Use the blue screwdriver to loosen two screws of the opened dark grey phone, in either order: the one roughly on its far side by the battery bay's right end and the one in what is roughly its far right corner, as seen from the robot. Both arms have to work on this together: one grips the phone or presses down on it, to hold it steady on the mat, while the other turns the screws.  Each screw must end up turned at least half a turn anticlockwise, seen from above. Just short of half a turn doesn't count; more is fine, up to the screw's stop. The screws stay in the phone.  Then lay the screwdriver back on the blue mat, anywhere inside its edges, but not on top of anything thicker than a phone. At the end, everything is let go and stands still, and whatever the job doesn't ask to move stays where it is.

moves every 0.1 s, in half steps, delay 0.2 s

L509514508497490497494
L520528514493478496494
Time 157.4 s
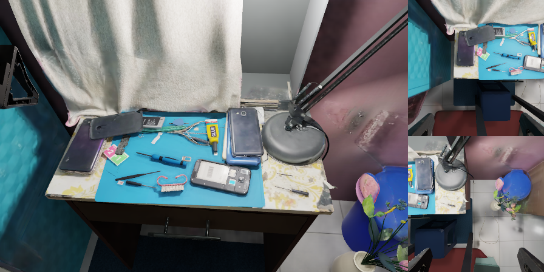C553 R570558302504589546600499492095 L433561313506590544600497494094

L536554525486460491487
L542570534480442489490
L545582543477428487484
L544584547479418488489
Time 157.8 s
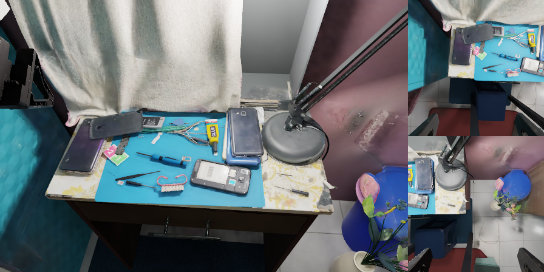C553 R570558302504589546600499492095 L438566315505591540600494502082

L543584546479414488483
L544584544480412489488
L542584543479410488483
L547582541478412489489
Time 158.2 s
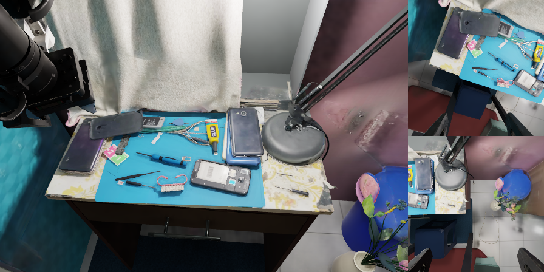C553 R570558302504589546600499492095 L448580322499596528593491535062

L547578541479412491484
L551572542480414489489
L553572539480414489483
L555574537479416488489
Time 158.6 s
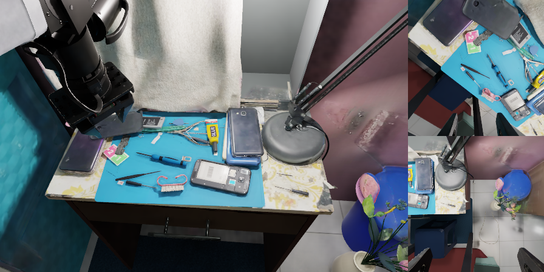C553 R570558302504589546600499492095 L457595330496599513572493569041

L551582529480430489490
L546588523482444490495
L535582511487462494500
L526572509493476496500
